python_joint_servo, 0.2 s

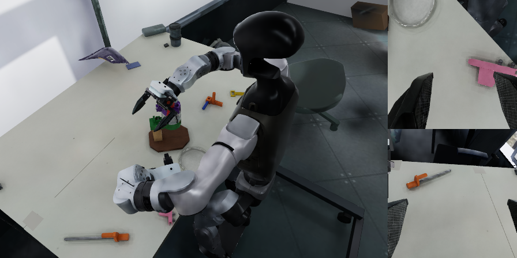R joints -83 -26 58 -3 65 33 7, 273 161 266, 17 92 -34, 98 -12 17, 81. L joints -10 99 -32 16 -15 -69 -58, 148 253 143, -7 -48 -87, -74 61 -28, 51. Camera -109 506 825, 34 -54 -77, -84 -53 0
right.servo_j([-1.442, -0.456, 1.012, -0.058, 1.126, 0.579, 0.128])
right.gripper.move(0.081)
left.servo_j([-0.181, 1.723, -0.567, 0.284, -0.254, -1.206, -1.017])
left.gripper.move(0.051)

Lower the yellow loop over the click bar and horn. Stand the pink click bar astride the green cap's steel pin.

right.servo_j([-1.336, -0.509, 0.907, -0.203, 1.222, 0.563, -0.070])
left.servo_j([-0.308, 1.615, -0.544, 0.307, -0.048, -1.133, -1.139])
left.gripper.move(0.050)
